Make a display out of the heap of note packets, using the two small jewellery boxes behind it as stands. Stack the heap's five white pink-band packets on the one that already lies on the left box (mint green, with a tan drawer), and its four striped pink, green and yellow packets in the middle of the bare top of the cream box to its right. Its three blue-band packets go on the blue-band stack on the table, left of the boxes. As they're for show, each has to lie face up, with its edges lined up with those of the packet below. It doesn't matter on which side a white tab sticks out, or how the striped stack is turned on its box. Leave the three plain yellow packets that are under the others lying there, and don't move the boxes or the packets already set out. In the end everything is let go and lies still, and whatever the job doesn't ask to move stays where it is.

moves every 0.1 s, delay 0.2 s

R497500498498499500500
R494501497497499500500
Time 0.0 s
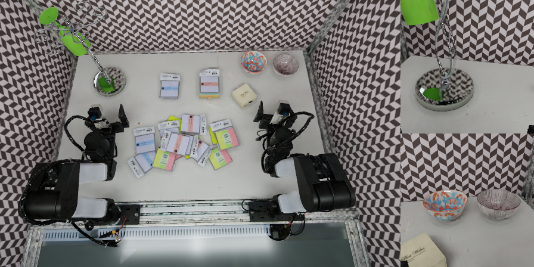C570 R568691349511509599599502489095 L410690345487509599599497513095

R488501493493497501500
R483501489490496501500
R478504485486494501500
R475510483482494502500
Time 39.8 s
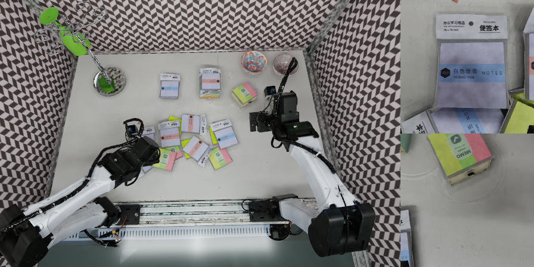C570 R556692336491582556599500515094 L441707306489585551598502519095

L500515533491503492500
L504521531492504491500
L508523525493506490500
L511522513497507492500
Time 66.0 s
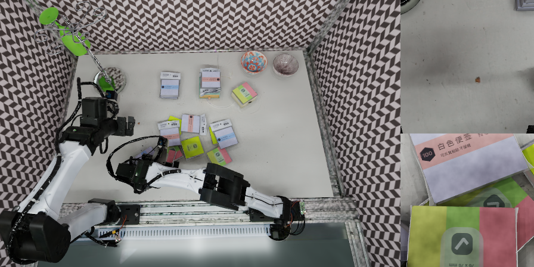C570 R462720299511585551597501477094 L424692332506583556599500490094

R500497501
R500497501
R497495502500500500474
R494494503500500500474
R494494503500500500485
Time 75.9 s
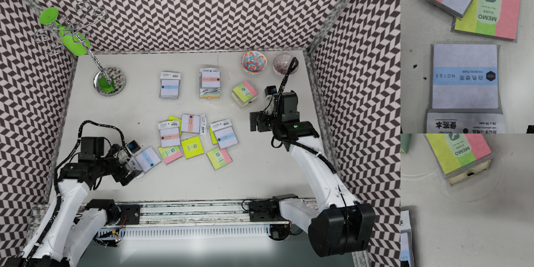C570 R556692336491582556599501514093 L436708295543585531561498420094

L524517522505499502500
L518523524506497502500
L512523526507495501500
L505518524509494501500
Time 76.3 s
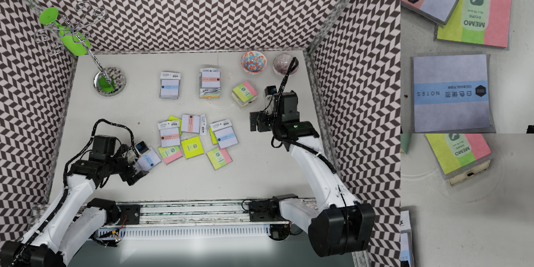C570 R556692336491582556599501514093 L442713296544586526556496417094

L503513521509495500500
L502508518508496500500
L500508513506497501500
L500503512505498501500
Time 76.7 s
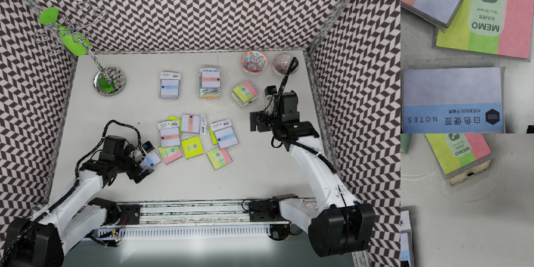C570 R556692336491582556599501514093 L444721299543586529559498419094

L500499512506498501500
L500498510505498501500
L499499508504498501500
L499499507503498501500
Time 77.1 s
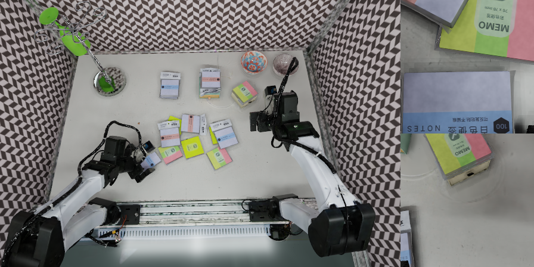C570 R556692336491582556599501514093 L444723300542585530559499419094

L499499506503498501500
L500499505
L500499503
L500499502
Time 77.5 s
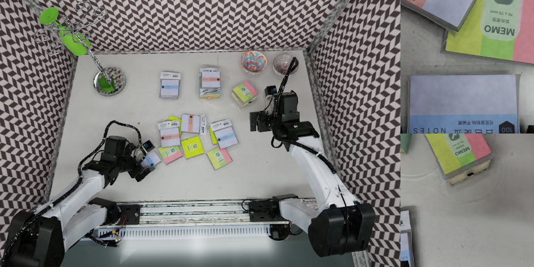C570 R556692336491582556599501514093 L444723301542585532560501420094

hold
hold
hold
hold
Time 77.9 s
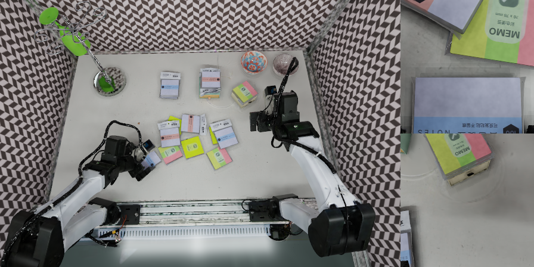C570 R556692336491582556599501514093 L444723302541585534561502421094

L500500500500501500474
L500500500500501500474
L500500500500501500486
L500500500500500500493
L500500500500500500493
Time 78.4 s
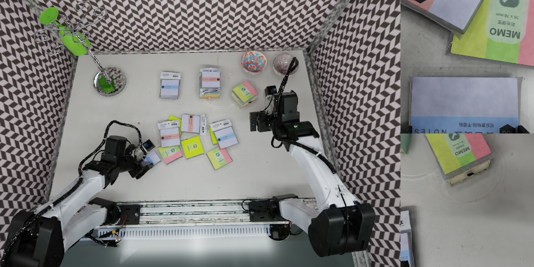C570 R556692336491582556599501514093 L444722302541585534561503421076

L500500500500500500493
L500494500
L500489500
L501474503500499500490
L503459509500498500490
L509452534501488499490
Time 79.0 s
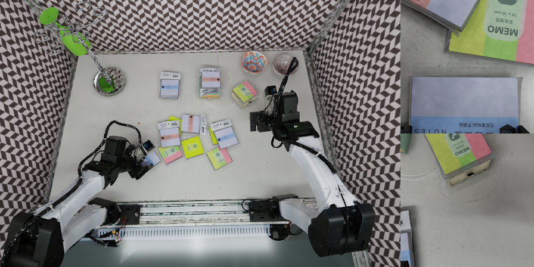C570 R556692336491582556599501514093 L443722301541585533561502421076

L513455552499479499490
L516474566497469499490
L516486575496463499490
L515492582498459499490
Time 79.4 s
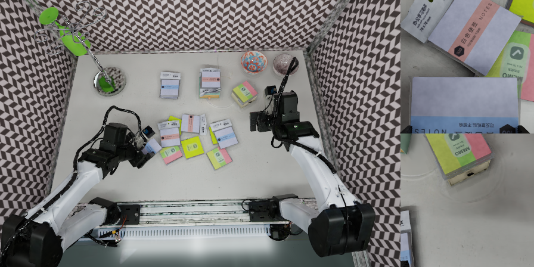C570 R556692336491582556599501514093 L446709310539584538565503424076

L516489589502456498490
L516485590505457497490
L515485586506458497490
L511487572505463498490
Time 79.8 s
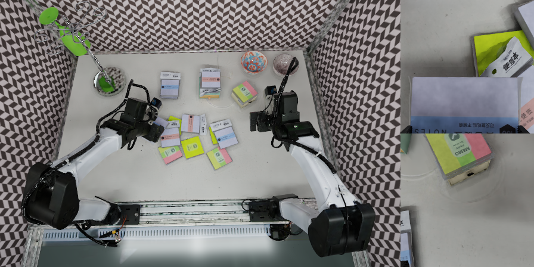C570 R556692336491582556599501514093 L453709337522588543589500454076

L507491558503467499490
L501495537501475500490
L498497525500481501490
L495498512499487501490
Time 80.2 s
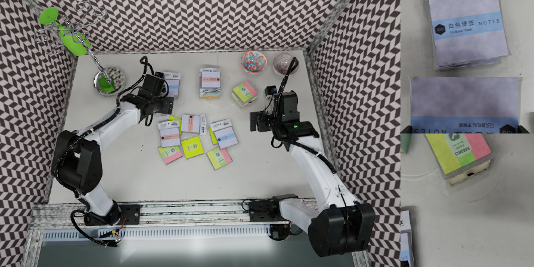C570 R556692336491582556599501514093 L458706360509585552599499485076

L496498506499492502490
L497498503500495502490
L498498503500496502490
L499498504501497502490
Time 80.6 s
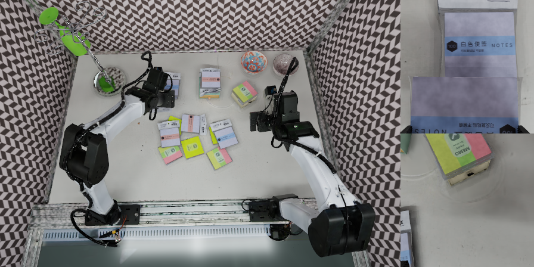C570 R556692336491582556599501514093 L457706364503586551600499496076

L499498505501497502490
L499498504
L499499502
hold
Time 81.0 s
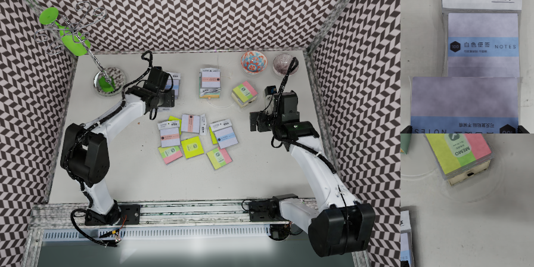C570 R556692336491582556599501514093 L457706364502586551600499498076

hold
hold
hold
L503499508
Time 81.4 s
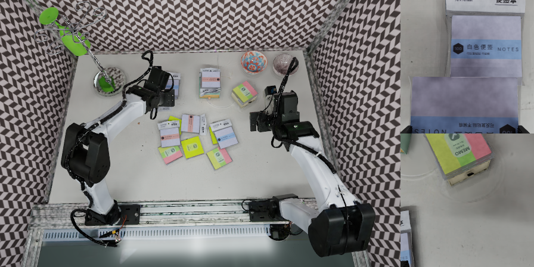C570 R556692336491582556599501514093 L457706364500586552600501499076

L505498515
L509498528
L510499536
L510506538
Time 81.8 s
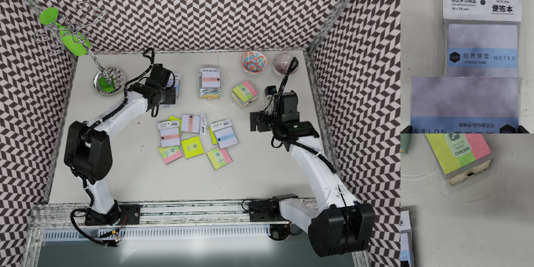C570 R556692336491582556599501514093 L458705368500585552600501499076

L508513534
L502522518497501500490
L496526507497501501490
L494523500
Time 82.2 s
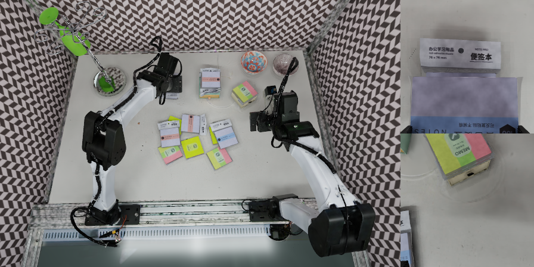C570 R556692336491582556599501514093 L464706381500584554600500500076

L495519500
L496515500
L496512501
L496509501
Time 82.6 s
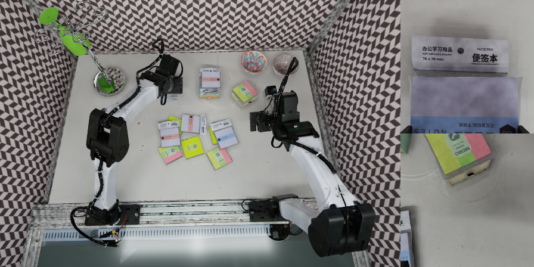C570 R556692336491582556599501514093 L464711382500585552600501500076

L496509501
L496509500
L496509500
L496508500
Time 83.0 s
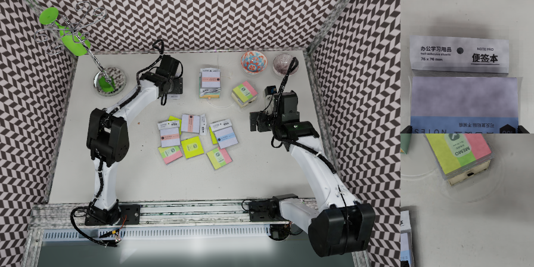C570 R556692336491582556599501514093 L464712382500585553600501500076

L498505500
hold
hold
hold
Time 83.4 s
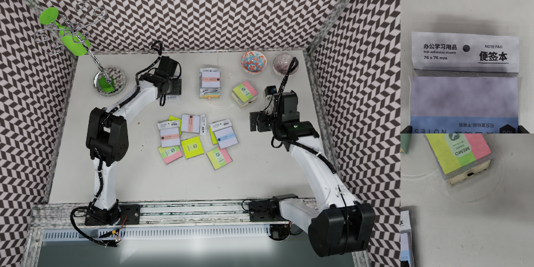C570 R556692336491582556599501514093 L462714382500585552600501499076

hold
hold
hold
L501500499500500500520
L501499499500500500520
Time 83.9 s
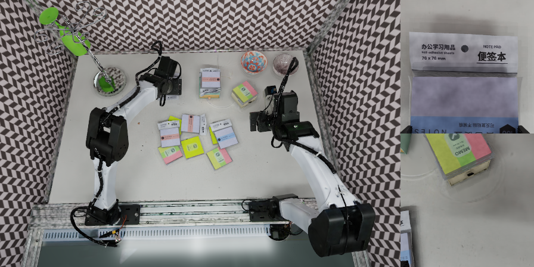C570 R556692336491582556599501514094 L462714382500585552600500499076

L500499499500500500514
hold
hold
hold
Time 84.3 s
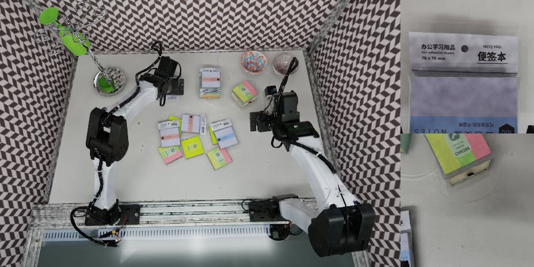C570 R556692336491582556599501514094 L462714382500585552600500499094

R494501499 L500489498
R486502497 L500480497
R469505493499500500500 L498458492
R458507491 L496435488
R445509488 L479424474503499499500
R440512487499505500500 L463423461505498498500
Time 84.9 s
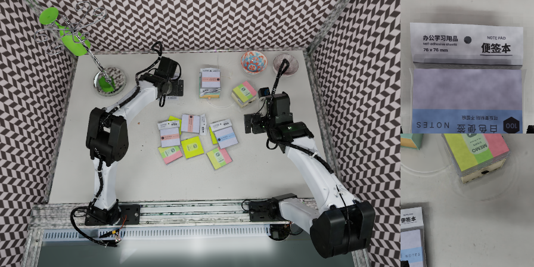C570 R549692334489583555598501519094 L462714380499587549600502499094

R434515487498507499500 L446445445504498499500
R432515489499509499500 L436470442503498500500
R428508492501510500500 L432489443
R427505493502511501500 L435493446504500499500
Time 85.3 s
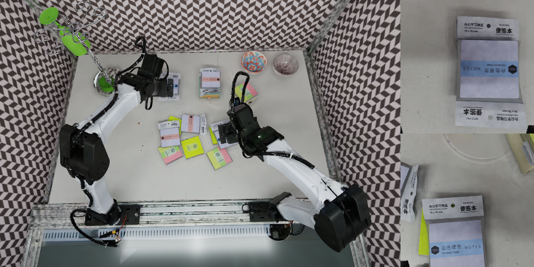C570 R525698326487585551597500525094 L451695366499585552600501500094

R428505493502511501500 L440488451506501499500
R428508491501511500500 L444483454509502498500
R432510490501510500500 L453483463509503499500
R435510489501509499500 L460487467507503499500
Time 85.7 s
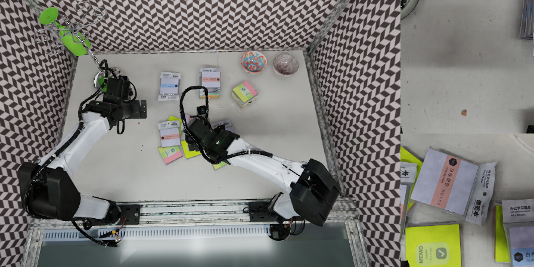C570 R498701320486585551597501524094 L428696344497587550600501505094

R448510491500508498500 L474490478505504500500
R457509493500508497500 L484492484504505499500
R474508496500507496500 L494493492503505499500
R484507498501506496500 L499494497502504499500
